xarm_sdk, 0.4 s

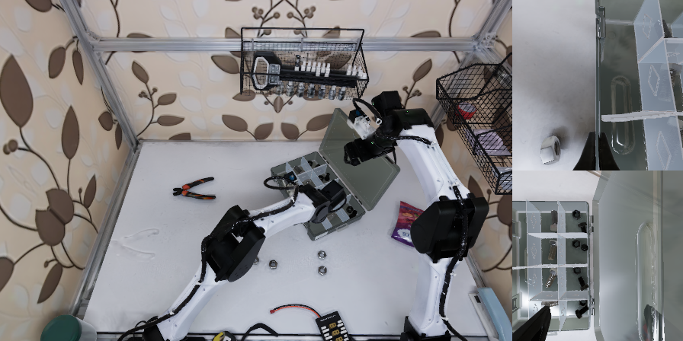R 494 -232 201, 40 15 -90, 41 -91 3, 86. L 407 -45 47, 59 20 -78, 43 -90 9, 3. Camera -121 64 881, 63 2 -78, 1 -100 -1
right.set_servo_cartesian([494.0, -231.9, 200.7, 177.8, -25.3, 25.3])
right.set_gripper_position(777)
left.set_servo_cartesian([407.4, -44.6, 47.0, 173.3, -37.9, 29.7])
left.set_gripper_position(25)

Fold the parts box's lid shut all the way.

right.set_servo_cartesian([461.6, -178.6, 223.5, 192.7, -26.6, 19.8])
right.set_gripper_position(623)
left.set_servo_cartesian([396.8, -48.0, 71.9, 173.2, -37.8, 29.7])
left.set_gripper_position(252)
